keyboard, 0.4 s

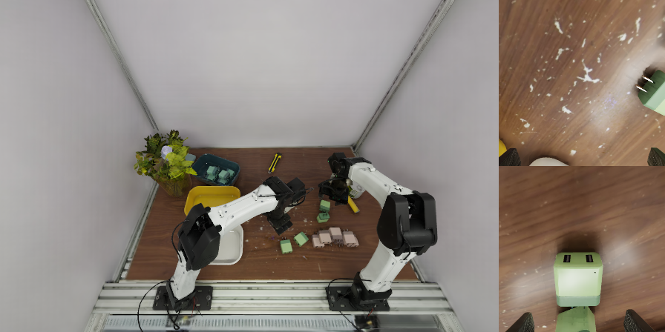R 343 732 399, 0 100 0, 93 0 -37, 65. L 81 692 292, 1 100 8, 57 6 -82, 87. Camera 799, -1 77 64, 100 2 0

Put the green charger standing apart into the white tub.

L> d45 f32 s48 k3 e17 l1
